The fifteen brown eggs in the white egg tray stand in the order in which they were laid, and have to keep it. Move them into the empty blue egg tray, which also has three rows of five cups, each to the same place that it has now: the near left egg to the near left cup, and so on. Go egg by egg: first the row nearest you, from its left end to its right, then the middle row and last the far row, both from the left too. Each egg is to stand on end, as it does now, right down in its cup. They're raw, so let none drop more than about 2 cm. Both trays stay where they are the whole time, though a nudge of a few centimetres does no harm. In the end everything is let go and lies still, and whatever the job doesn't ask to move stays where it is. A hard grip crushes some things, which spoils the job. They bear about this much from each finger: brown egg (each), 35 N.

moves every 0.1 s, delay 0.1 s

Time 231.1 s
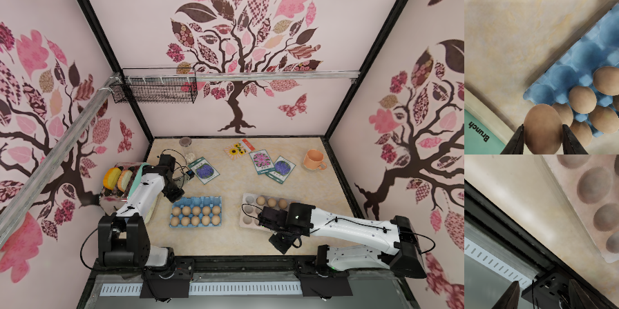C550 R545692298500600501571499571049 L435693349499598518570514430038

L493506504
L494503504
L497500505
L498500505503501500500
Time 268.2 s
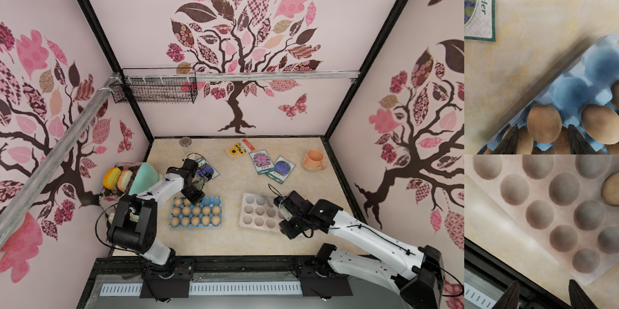C550 R554694315481597518582505557049 L457703353514597518572503430050

R500502548517496507500 L504473470504491497500
R501501550516495504500 L506489459495487498500
R501501551514494502500 L507498452490485499500
R502502551512494500500 L506503450488485500500
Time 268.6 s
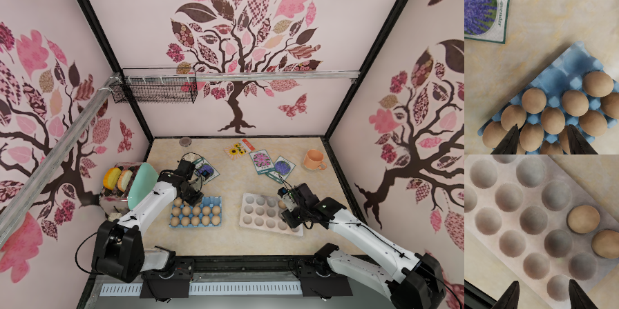C550 R558696328478593530583501555049 L459693346517595525576504435050

R502502551510493499500 L504504450488484501500
R501505549506496499500 L503503451488485503500
R499507548503499499500 L503503451488486504500
R496503537504500501500 L502503452488487506500
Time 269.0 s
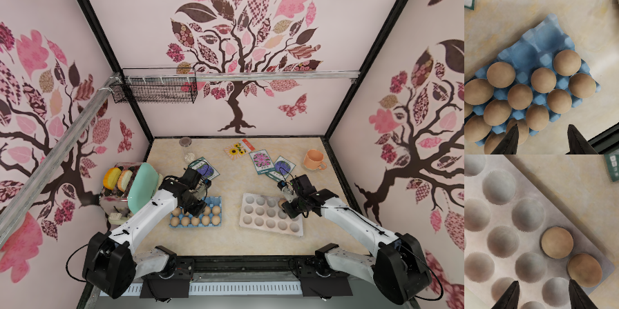C550 R561701340482594531582497557049 L463692332516597516582496443050

R495497525505499502500 L501504451488488507500
R495492516506499503500 L500504451488490509500
R495491513505499503500 L499504452489492511500
R496492512505499503500 L499503452489495515500
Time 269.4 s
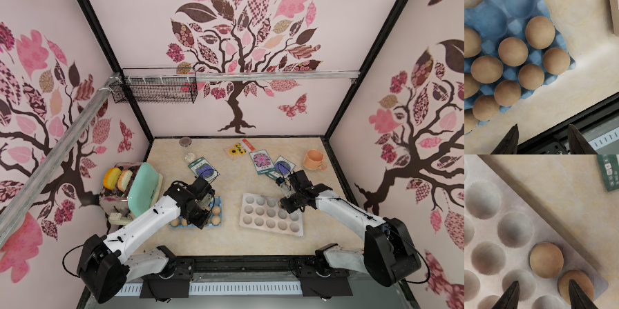C550 R561703344483594530582496556049 L468692318511599505585493447050

R496492512505499503500 L498502456491496516500
R496494510504500502500 L495501470494496514500
R497496506 L495498478499500508500
R498498503 L495497481502505504500
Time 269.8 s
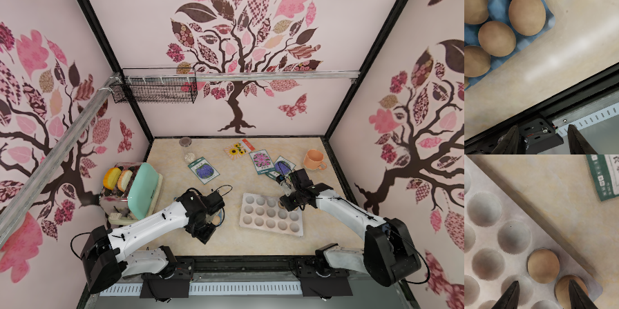C550 R560701347482592534582496557049 L470693305500600494584497446050

L496497481504508502500
L495498485504507501500
L493501488503506502500
L491504490503505503500
